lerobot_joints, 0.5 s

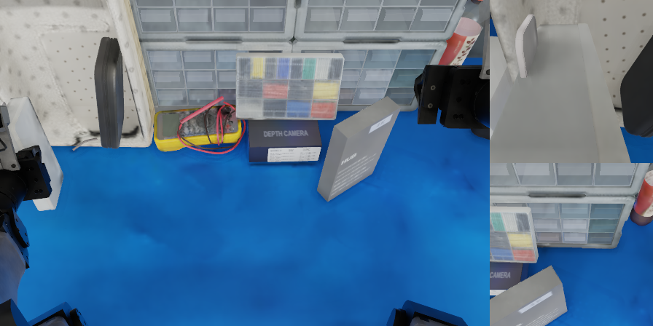R joints -20 51 65 -49 -17 -11, 273 -274 317, 84 1 -55, 0 -100 -1, 92. L joints 32 54 19 11 24 8, 293 340 149, 91 10 -40, 13 -99 4, 25. Camera -126 3 704, 58 -1 -81, -1 -100 1
{"right_j1.pos": -20.4, "right_j2.pos": 50.5, "right_j3.pos": 65.4, "right_j4.pos": -49.1, "right_j5.pos": -16.6, "right_j6.pos": -10.7, "right_grip.pos": 100, "left_j1.pos": 31.8, "left_j2.pos": 54.0, "left_j3.pos": 18.7, "left_j4.pos": 10.5, "left_j5.pos": 24.1, "left_j6.pos": 7.8, "left_grip.pos": 27}

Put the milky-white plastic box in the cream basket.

{"right_j1.pos": -20.4, "right_j2.pos": 50.5, "right_j3.pos": 65.4, "right_j4.pos": -49.1, "right_j5.pos": -16.6, "right_j6.pos": -10.7, "right_grip.pos": 100, "left_j1.pos": 32.2, "left_j2.pos": 56.5, "left_j3.pos": 18.7, "left_j4.pos": 20.4, "left_j5.pos": 24.0, "left_j6.pos": 4.3, "left_grip.pos": 0}
